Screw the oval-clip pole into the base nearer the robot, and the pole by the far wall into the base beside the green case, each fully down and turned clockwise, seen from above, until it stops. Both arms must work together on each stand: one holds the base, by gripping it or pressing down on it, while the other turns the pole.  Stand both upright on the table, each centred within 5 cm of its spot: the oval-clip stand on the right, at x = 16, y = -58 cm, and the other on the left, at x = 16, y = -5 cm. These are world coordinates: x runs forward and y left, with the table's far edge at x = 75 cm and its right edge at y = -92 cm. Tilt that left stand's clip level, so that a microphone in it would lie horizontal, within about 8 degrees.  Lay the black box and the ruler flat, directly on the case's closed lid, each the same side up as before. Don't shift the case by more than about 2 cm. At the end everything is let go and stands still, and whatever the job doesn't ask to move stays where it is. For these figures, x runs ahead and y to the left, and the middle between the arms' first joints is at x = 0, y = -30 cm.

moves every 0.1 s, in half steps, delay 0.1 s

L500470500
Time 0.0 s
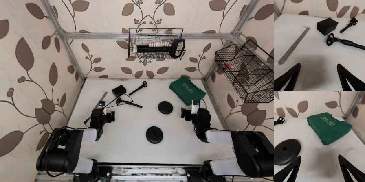C550 R592683359505544590600499495093 L447689356508555583600494495093

L500440500
L508412527494510505500
L516402553489520509500
L530446588471538517500
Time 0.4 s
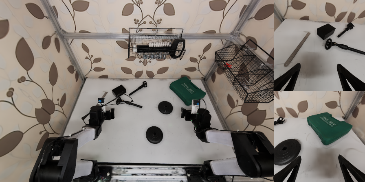C550 R592683359505544590600499495093 L448675362509553585600495492093

L539496601455554524500
L544540607443566528500
L546550603442572527500
L548540599449578522500
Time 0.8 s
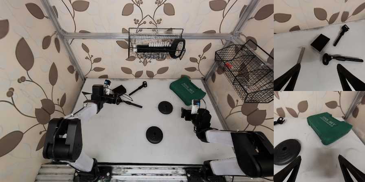C550 R592683359505544590600499495093 L455671386522568570594503467093

L549532596453580518500
L541546577460566513500
L534564554463552508500
L523574517467534503500
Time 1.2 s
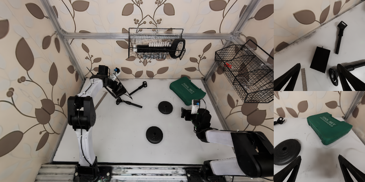C550 R592683359505544590600499495093 L461672409534578552579506439093

L516568505473520501500
L512548486479512499500
L509524486488508497500
L509512486492506496500
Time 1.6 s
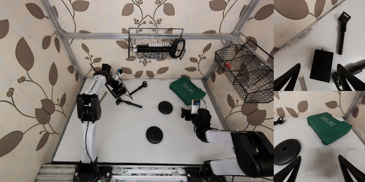C550 R592683359505544590600499495093 L462680411536583542575502433093

L510508490494506495500
L508508491495506496500
L508508491495506496500
L505510494495504496500
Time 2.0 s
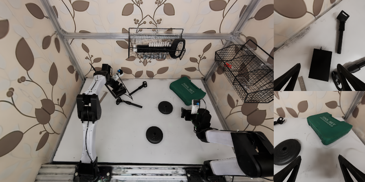C550 R592683359505544590600499495093 L463680410537583541573501432093

L504510495
L503510498
L499506498
hold
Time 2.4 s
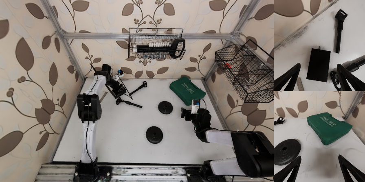C550 R592683359505544590600499495093 L463681410539584539573498431093

L498496501
L498496501
L498496501
L498496501
L500496503
L498496501
L498496501
hold
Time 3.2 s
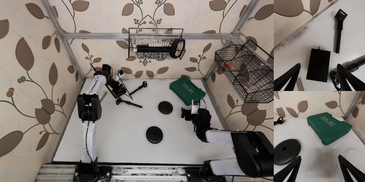C550 R592683359505544590600499495093 L464681410539584539572498431093

hold
L497516500498492504500
L494534499493486508500
L493556498492482509500
L493570498490480510500
L494578499493484508500
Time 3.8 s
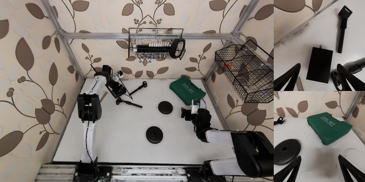C550 R592683359505544590600499495093 L462686409535586538576498436093

L500576503496488505500
L504568505498494504500
L504562505500496503500
L504544505
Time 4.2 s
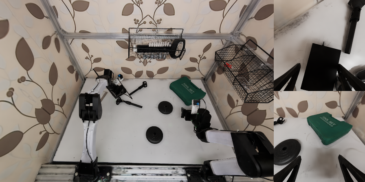C550 R592683359505544590600499495093 L461694409532587538578498438093

L506532501
L504522502500496503460
L504520499498496504460
L502522496498496504460
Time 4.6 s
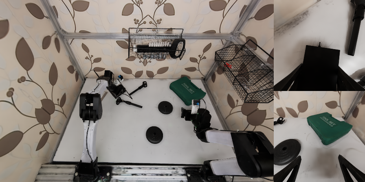C550 R592683359505544590600499495093 L461696410532586539579499438070

L504522495497496502460
L502520493497498502460
L501518492496498501460
L501518492
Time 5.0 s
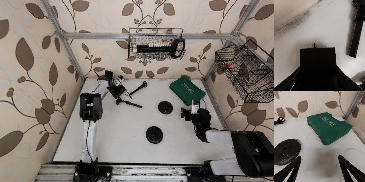C550 R592683359505544590600499495093 L461696411532586540579499439069

L501518492
L500516490494500502490
L500516490495500504490
L500516490495500504490
L503516490
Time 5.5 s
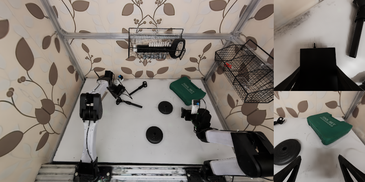C550 R592683359505544590600499495093 L461696411532586541580499440069

L503516490494502502490
L503516490494502502490
L503516490494502502490
L503516490494502502490
L503516490
L503514490
L503516490
L503482490
L503450490
L502400473
L498352464
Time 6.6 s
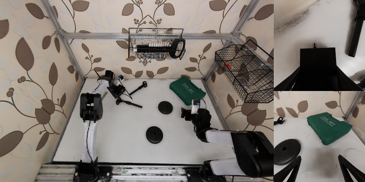C550 R592683359505544590600499495093 L462695408530588536580498440069

L542350460506498498490
L590346459513494497490
L640362469521492494490
L667388475521492491490
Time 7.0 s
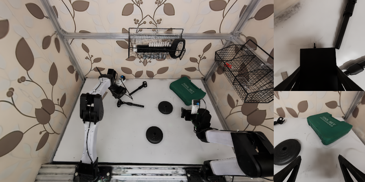C550 R592683359505544590600499495093 L472688399526592530580497440069

L665414485521486491490
L646426494521480491490
L640424501523478490490
L640426506523476487490
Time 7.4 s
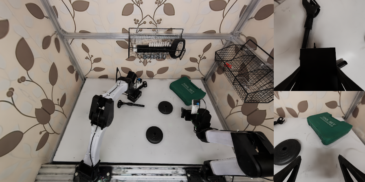C550 R592683359505544590600499495093 L502687389525592530580498440069

L641442513523476487490
L638462513519476488490
L597502514514480489490
L549528518513484490490
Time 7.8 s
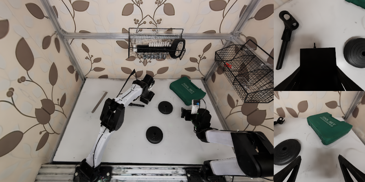C550 R592683359505544590600499495093 L526689386524590536583500444069

L509528526513486490490
L491518547517486489490
L494502548516490488490
L490508536510492490490
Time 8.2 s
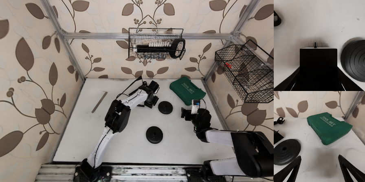C550 R592683359505544590600499495093 L529696386525589539585500447068

L485508527506494495490
L480508520503494498490
L478508517500494500525
L478508514500496500525
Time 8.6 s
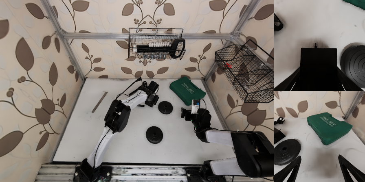C550 R592683359505544590600499495093 L530696387527587541585499447069

L478508514498496501522
L483492521
L490480523505496496500
L495480519505498496500
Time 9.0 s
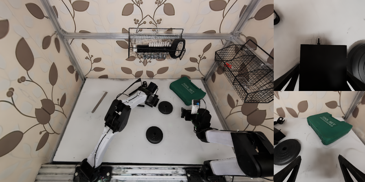C550 R592683359505544590600499495093 L526700387524588540586500449091

R497470502 L504480512
R494442502 L510480507
R453432528494512502500 L508450504
R413434554491522504500 L506424501
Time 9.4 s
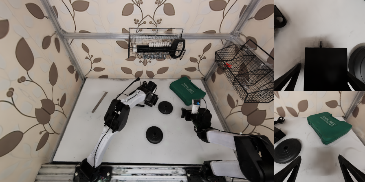C550 R590677360505544590600499495093 L526697389525588541586499450091

R386474565479532506500 L480390490500500500500
R398514558469546506500 L454368480496498501500
R415534550468556504500 L397396458492496503491
R419528549471558502500 L358412450491494502491
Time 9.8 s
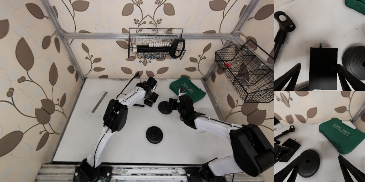C550 R565672373510552585599502487093 L522687388523589539587499451088

R416518549476558501500 L333436444493494500488
R415514547477558500500 L338456450494496499493
R415522540478554497500 L353472449497500500489
R415532530476550495500 L361478447497502500492
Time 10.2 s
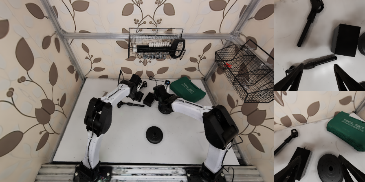C550 R543672387524560576594505466093 L491682380516593534591499459074

R434542510478538491500 L364474448497504500489
R452546494483528488500 L361470450499504498493
R477544480485520484500 L358472450499504498489
R483532485491516484500 L358478443496504501492
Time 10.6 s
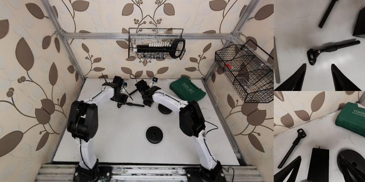C550 R528678391532566568589503455093 L465682373512595530593499464060

R499520488495512486500 L359482437493506500489
R511510489496510488500 L361486433491506502493
R520504490499508488500 L360490429491506502489
R518500494500506490500 L364490428491508502492
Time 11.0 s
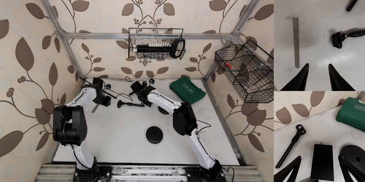C550 R526680390535567565588501452093 L438681366509596526595500469046

R515500496500506490500 L384504453491510502492
R515500496500506490500 L404516480493510500500
R513500497501504492500 L450524510496514498500
R509502498501502494500 L482532532496514495500
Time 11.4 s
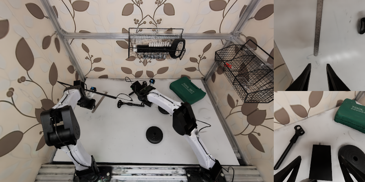C550 R527680390538566565587499450093 L417684362505597523596502471039

R506504498 L507520522498512494500
R503506498 L514504512501510494500
R502506496 L517492502504508495500
R500506497 L517488502505506496500
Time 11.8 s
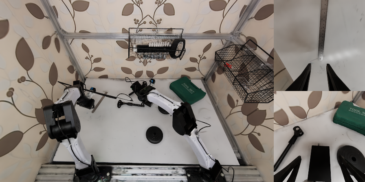C550 R528680390540565565587497450093 L416688365506598520595500469039

R499504498 L517488502504506495500
L517488502504506495500
L513490500505504496500
L510490500
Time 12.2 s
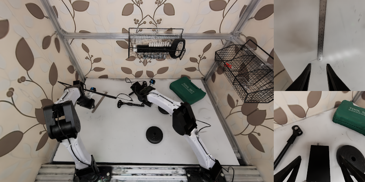C550 R528680389540565565587497450093 L416688365508598521595499468039

L504490499
L503490498
L503492498
L502496496
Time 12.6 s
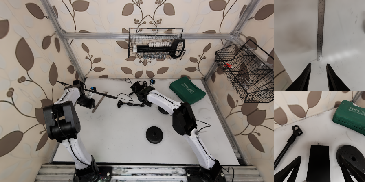C550 R528680389540565565587497450093 L417686365509597522594499467039

L500502497
L500506497
L502504499
L500504500
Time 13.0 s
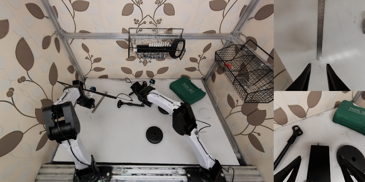C550 R528680390540565565587497450093 L417686365509597522594499467039

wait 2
R498516497500502500500 L500518503498502501500
R496532495500506500500 L500534503
R497556492500508500500 L499560506497504500494
R500576493499508498500 L498582504497506500494
